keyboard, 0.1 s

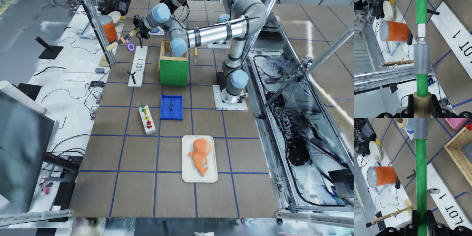R -80 571 1118, -51 71 49, 56 70 -44, 13. L -234 583 943, -58 62 53, 48 78 -39, 24. Camera 1014, 3 87 48, 100 -3 0

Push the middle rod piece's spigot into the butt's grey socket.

R> a1 s1 x13 L> x24
